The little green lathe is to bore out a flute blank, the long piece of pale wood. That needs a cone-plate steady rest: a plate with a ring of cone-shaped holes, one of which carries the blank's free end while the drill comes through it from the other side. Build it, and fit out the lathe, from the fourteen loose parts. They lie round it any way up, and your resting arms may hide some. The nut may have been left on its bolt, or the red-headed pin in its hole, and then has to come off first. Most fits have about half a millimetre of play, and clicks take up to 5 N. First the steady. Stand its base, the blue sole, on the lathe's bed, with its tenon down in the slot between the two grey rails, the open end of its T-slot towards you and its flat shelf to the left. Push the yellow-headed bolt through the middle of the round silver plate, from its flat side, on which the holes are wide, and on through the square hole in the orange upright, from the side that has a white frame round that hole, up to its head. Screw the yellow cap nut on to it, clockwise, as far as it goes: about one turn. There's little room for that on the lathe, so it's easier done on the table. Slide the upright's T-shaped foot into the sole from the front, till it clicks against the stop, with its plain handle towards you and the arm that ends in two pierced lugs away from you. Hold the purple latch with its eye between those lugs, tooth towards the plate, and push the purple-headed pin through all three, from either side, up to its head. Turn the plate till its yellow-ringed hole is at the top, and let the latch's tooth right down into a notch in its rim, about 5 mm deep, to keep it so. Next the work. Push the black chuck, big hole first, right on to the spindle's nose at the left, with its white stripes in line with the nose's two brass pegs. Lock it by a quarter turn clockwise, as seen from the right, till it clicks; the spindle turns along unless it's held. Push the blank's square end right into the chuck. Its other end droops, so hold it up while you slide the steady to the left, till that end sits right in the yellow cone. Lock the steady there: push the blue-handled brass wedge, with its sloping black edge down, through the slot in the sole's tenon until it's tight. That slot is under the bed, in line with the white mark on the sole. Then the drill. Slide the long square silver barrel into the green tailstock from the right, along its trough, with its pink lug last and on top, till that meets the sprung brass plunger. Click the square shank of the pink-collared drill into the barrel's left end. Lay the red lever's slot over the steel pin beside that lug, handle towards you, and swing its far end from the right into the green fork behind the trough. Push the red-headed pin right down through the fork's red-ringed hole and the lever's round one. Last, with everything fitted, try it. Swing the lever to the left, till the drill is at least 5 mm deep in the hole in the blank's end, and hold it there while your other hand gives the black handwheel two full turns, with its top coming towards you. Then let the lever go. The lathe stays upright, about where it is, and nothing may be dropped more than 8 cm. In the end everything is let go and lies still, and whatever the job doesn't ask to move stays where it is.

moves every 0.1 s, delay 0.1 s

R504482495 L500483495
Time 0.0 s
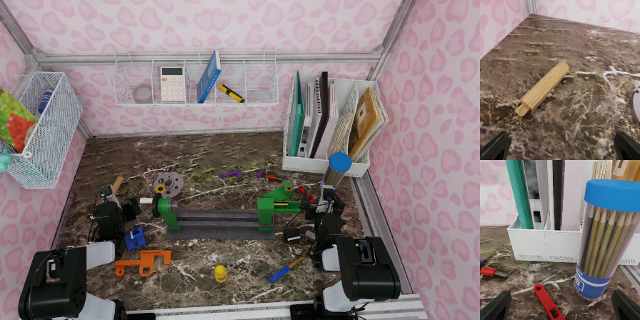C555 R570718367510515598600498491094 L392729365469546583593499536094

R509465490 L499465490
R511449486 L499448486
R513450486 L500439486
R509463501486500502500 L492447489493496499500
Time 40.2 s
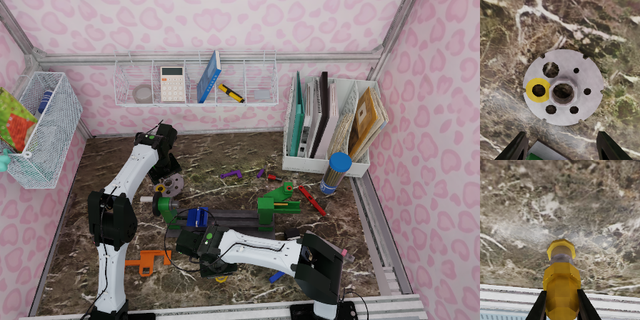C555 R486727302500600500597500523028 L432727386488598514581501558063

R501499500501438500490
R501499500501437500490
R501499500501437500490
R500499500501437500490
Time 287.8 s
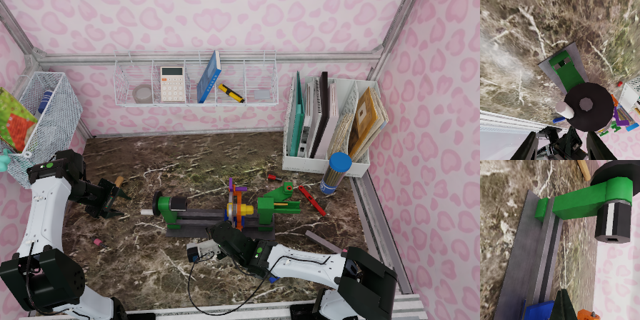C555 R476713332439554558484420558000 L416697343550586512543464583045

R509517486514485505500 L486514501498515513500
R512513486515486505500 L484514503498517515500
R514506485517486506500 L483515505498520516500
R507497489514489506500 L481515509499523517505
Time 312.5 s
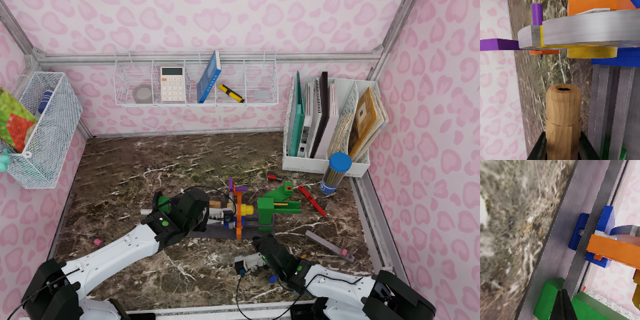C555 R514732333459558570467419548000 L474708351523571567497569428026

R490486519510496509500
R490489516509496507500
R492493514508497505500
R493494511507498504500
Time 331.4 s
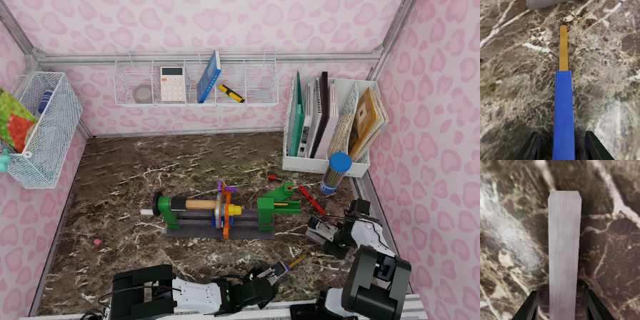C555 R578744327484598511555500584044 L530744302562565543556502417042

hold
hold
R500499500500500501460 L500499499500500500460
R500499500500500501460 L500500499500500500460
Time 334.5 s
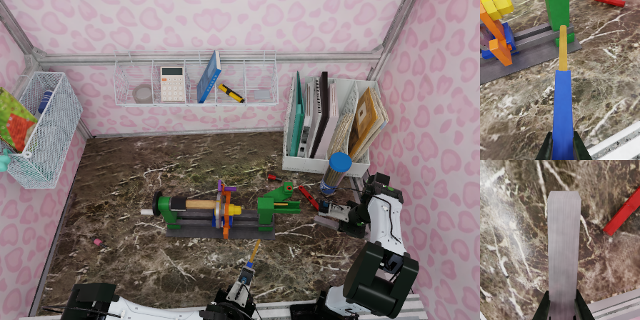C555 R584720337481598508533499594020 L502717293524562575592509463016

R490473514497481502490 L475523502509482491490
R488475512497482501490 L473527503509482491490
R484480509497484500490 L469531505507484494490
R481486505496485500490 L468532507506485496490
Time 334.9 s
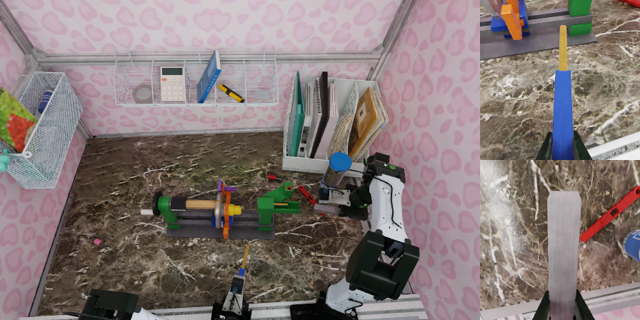C555 R582710345480598506517497599020 L499727290517559579598502478016

R479490504496486499490 L467530509505486497490
R486495501496491499490 L465528513505487497490
R494499498497495499490 L463525516504489498490
R500502496497498499490 L467517515504492499490
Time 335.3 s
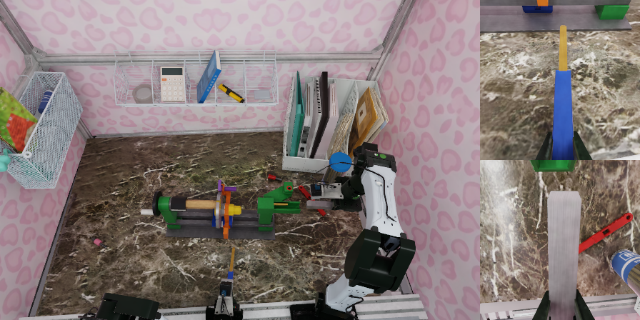C555 R576706348480598503505498600020 L491738291508559580600498491016

R502503497498498499490 L479507521504494500490
R502503498 L488500525504496501490
R502503498 L491497527504498502490
R502503499 L490496523504500504490
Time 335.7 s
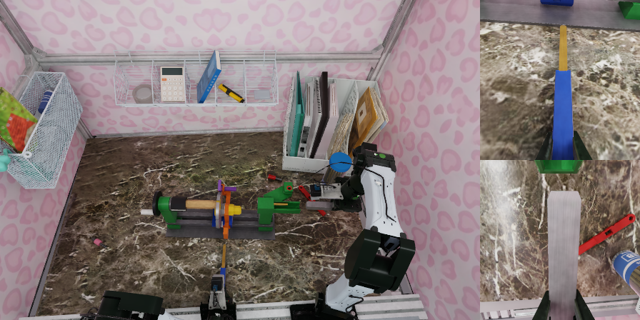C555 R576706347480598502504499600020 L486743296505559580600495498016

R501502499 L491494518504502504490
R501502499 L493491515504502503490
L493490514504502503490
L492491514504501503490
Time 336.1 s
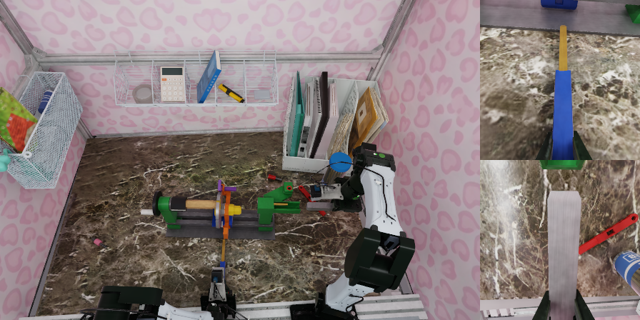C555 R576706347481598501503500600020 L486744300505559580600495498016

L491492514504501504490
L490492514504501504490
L490491511504501504490
L490491508504500503490
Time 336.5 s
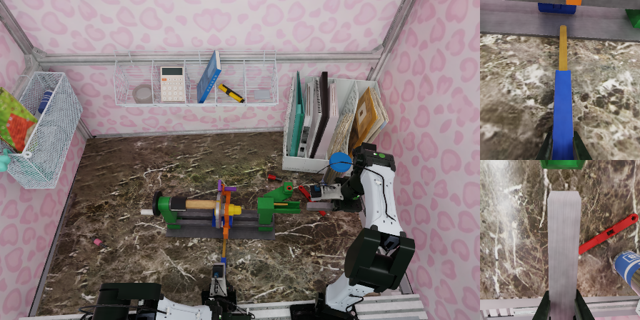C555 R576706347481598501502500600020 L487744304505559580600495497016

L490491505504500503490
L489492505504500503490
L489492505504500503490
L489492505504500503490
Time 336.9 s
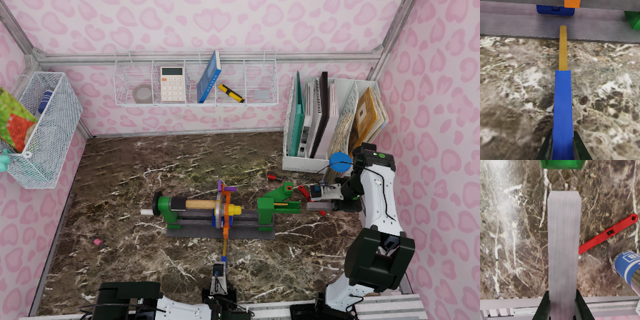C555 R576706347481598501502500600020 L487744304505559580600495497016

L490492505504500503490
L493493504504499503490
L494495503504499503490
L496496503503499502490
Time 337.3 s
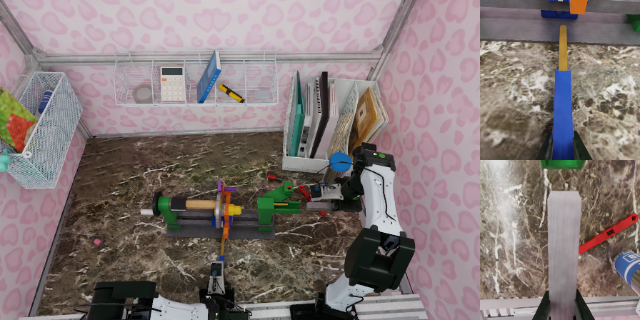C555 R576706347481598501502500600020 L485743305505558581600497496016

L499497502
hold
hold
hold
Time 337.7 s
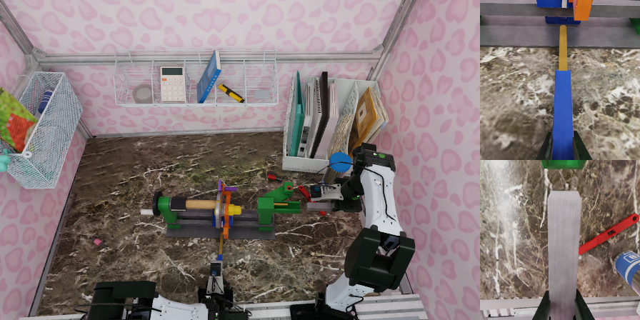C555 R576707347481598500502500600020 L484742305503557582600500496016

hold
hold
hold
hold
hold
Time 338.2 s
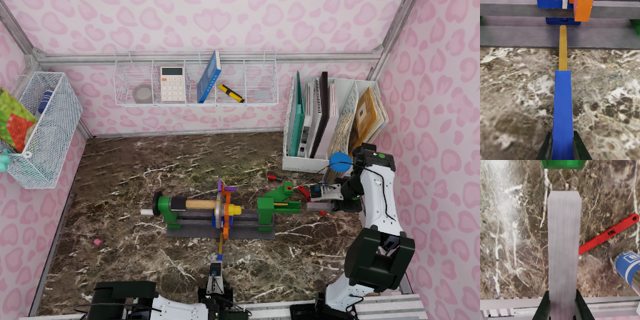C555 R576707347481598500502500600020 L484742305503556582600499497016

hold
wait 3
L501502503
L502504506499499500490
L502504508
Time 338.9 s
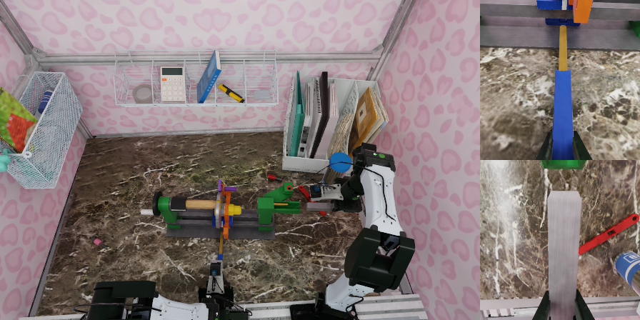C555 R576707347481598500502500600020 L484742306503556583600498498016

L503505509
L503505508
L503506508499503501490
L502506506499503502490
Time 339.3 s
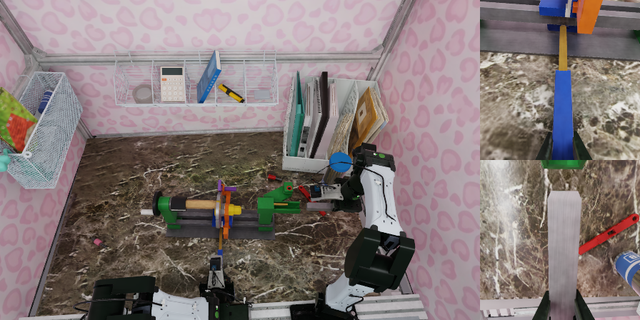C555 R576707347481598500502500600020 L484741309502556583600496500016

L500506505498503502490
L499506507498502502490
L500506508
L500505508
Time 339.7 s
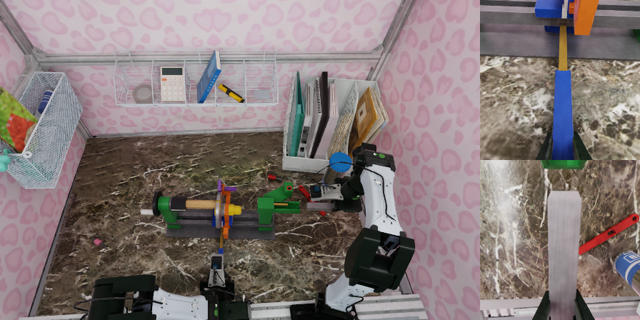C555 R576707347481598500502500600020 L484742310502556583600499498016

L500504508
L499503505
L500502500
L500502499
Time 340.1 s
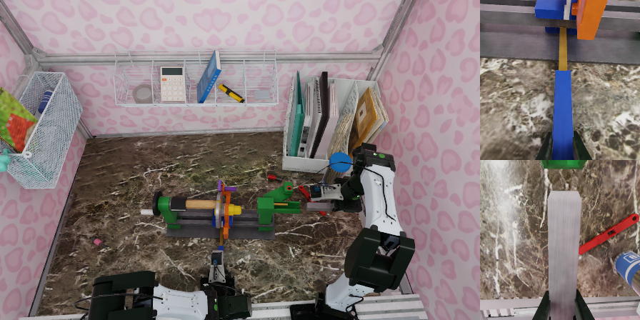C555 R576707347481598500502500600020 L484742313502557582600498500016

L500503499
L499502498
L499502498
hold
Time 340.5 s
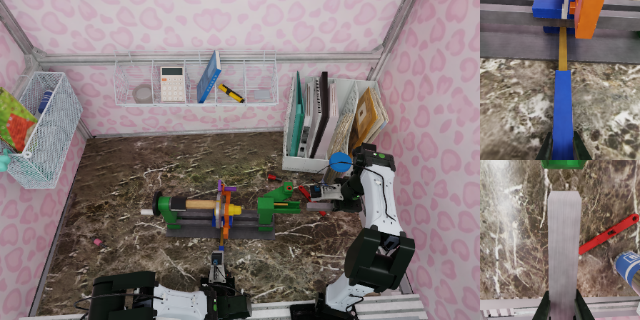C555 R576707347481598500502500600020 L485743313503557582600498499016

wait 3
L500500502
L501500504
L502499506
L502499508
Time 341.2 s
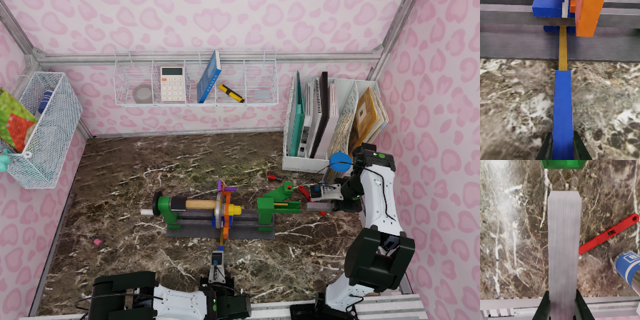C555 R576707347481598500502500600020 L484743313502557582600499498016

L501499509
L501499509
L502500509
L502499511
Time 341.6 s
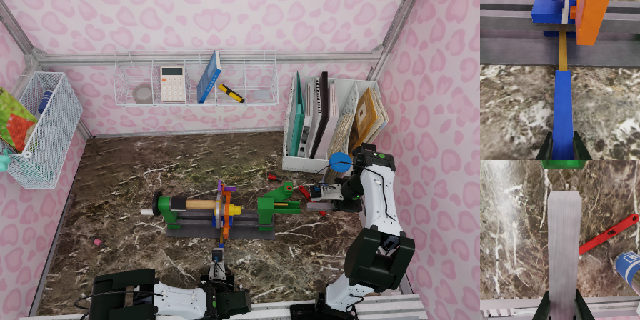C555 R576707347481598500502500600020 L484743315502557582600500498016

L502499511
L501499511
L501499508
L501499508
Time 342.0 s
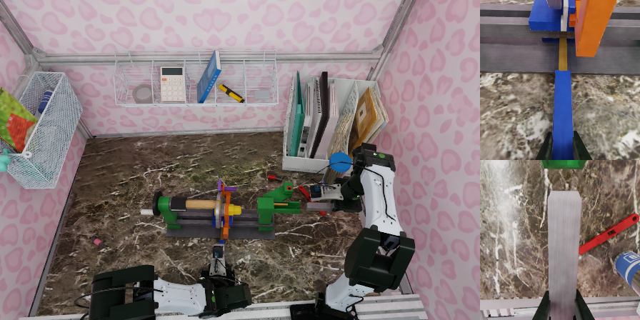C555 R576707347481598500502500600020 L485743318502557582600500498016

L501499509
L502499509
L502499506
L501499504
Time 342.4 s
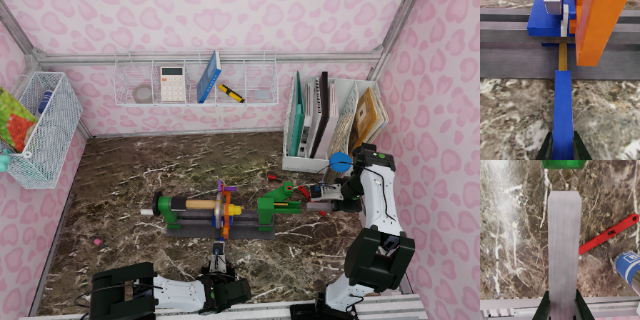C555 R576707347481598500502500600020 L485743320502557582600500497016

L501499502
L501499502
L502499502
L501500502
L501500501
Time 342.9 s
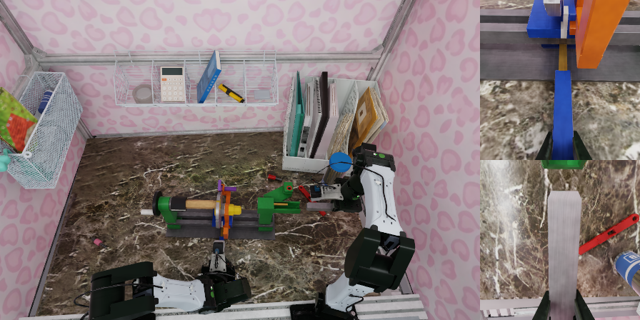C555 R576707347481598500502500600020 L485742321502557582600500497016

L501500501
hold
hold
hold
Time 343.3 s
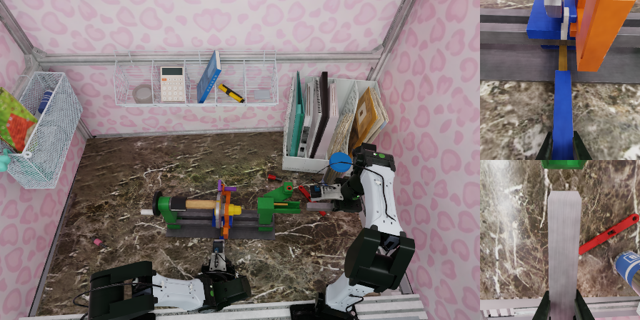C555 R576707347481598500502500600020 L485742321503557582600499498016

hold
L500499502501500499490
L500497505502499499490
L499496507503499499490
L499494509503498500490
L498493510504497500490
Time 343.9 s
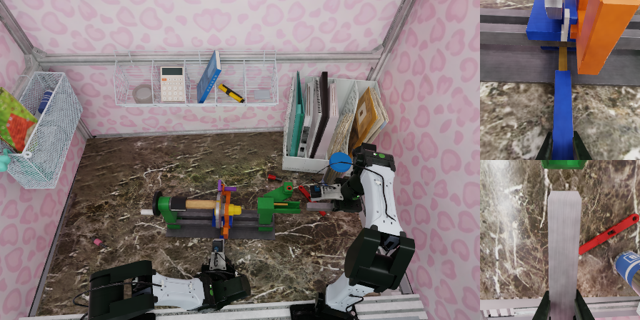C555 R576707347481598500502500600020 L485742322503557582600498498016

L498491512505497499490
L498490514506496499490
L498489516507495498490
L498487515505495498490
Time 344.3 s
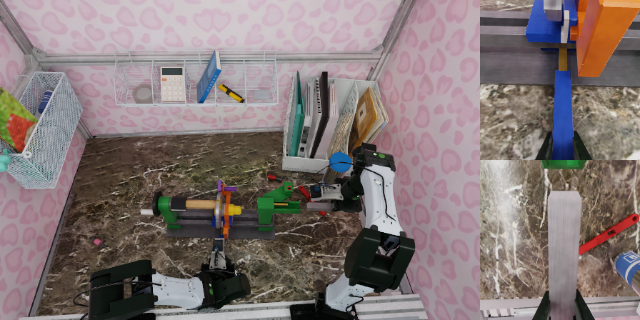C555 R576707347481598500502500600020 L485742322503557582600499497016

L499485515502495497490
L499487514505495497490
L499489513507495497490
L500492513510494496490
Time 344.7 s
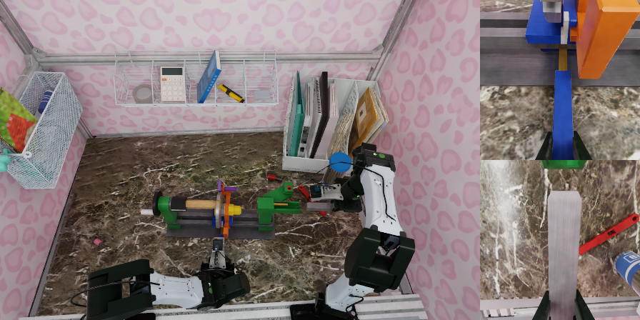C555 R576707347481598500502500600020 L484742322503558581600500496016

L500494513513494496490
L500492514510494496490
L499489514507494497490
L499487514504494497490
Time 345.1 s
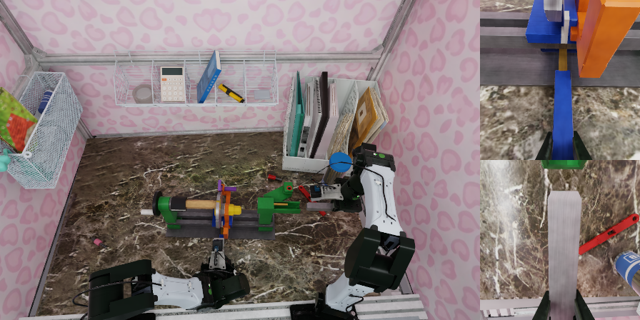C555 R576707347481598500502500600020 L484743323503557582600499496016

L499486514503494497490
L499488513506494497490
L500491513510495497490
L500490513508494497490
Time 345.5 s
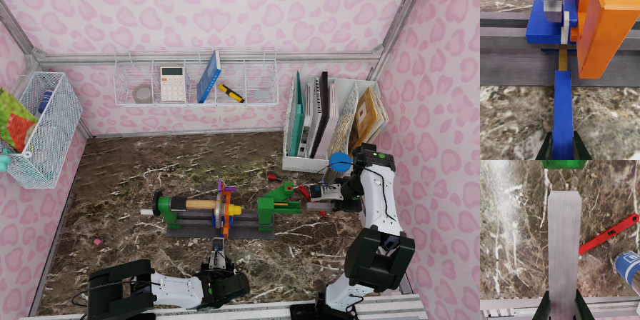C555 R576707347481598500502500600020 L484742323503558582600500496016

L499489514507494497490
L500491511505495498490
L501493509504496498490
L502495507503497498490
L502497505502498499490
L503499503501499499490
L503500502
L503500502
L503500502
L503500502
L503500502
L503500502
L503500502
L503500502
L503500502
L503499502
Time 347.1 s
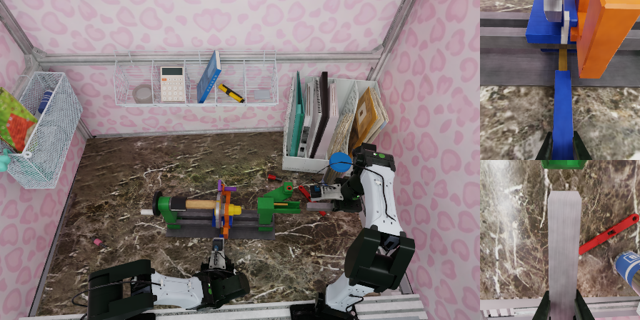C555 R576707347481598500502500600020 L484742323503557582600499496016

L503499502
L502499502
L502499502
L502499502
